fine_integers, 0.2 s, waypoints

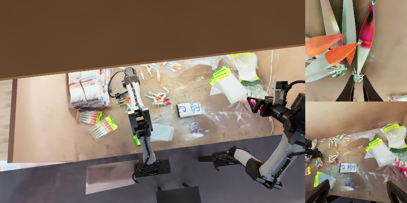R 232 -254 414, 72 20 -66, 1 -96 -28, 93. L 446 281 24, 3 0 -100, 98 17 3, 16. Camera 37 226 1239, 28 -4 -96, -13 -99 0
23243,-25362,41376,-26390,1519,-11259,9320,44556,28063,2403,20040,23864,255,1622

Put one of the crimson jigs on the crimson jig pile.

23228,-25414,41291,-26436,1394,-11227,9320,44505,27929,1585,20222,24147,-87,20
